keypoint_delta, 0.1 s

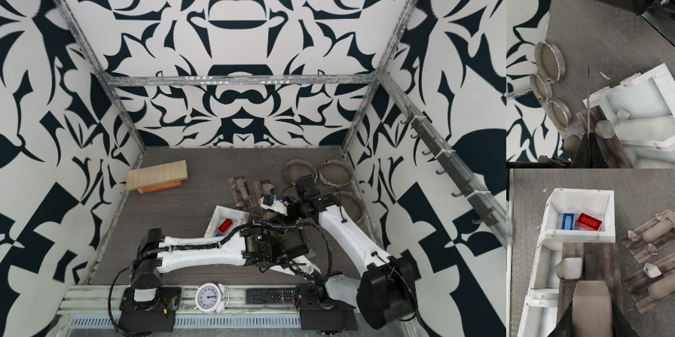R 65 727 353, -69 71 14, 21 1 98, 28. L 140 698 243, 50 78 38, -60 63 -49, 2. Camera 897, 0 78 63, 100 0 0

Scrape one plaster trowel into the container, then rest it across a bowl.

R498499508506500535496499481 L505511514504495507498500502
